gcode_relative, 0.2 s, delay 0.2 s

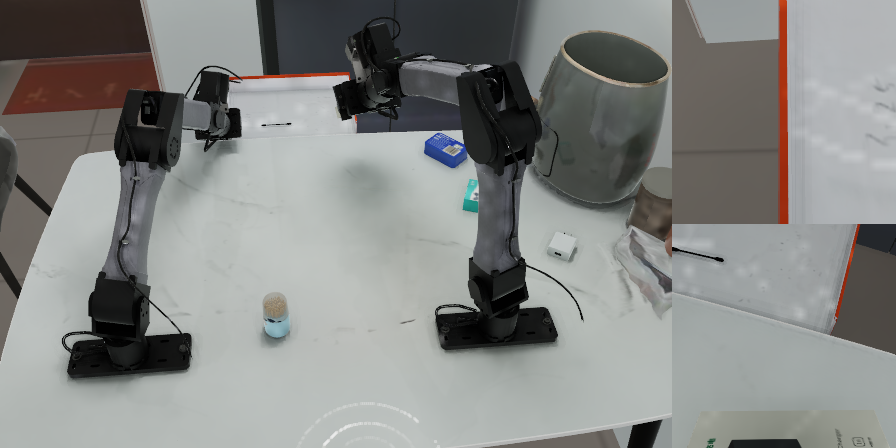R 455 -120 183, 72 20 -67, 27 -96 1, 77. L 637 179 15, 77 -4 -64, -4 -100 2, 3. Camera -735 3 967, 73 -4 -68, -8 -100 -2

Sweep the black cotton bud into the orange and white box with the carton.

T1 G91 G1 X0.1 Y-0.3 Z0.5 A0.0 B0.0 C0.0 S75.9
T2 G91 G1 X0.0 Y0.0 Z0.0 A0.0 B0.0 C0.0 S0.9
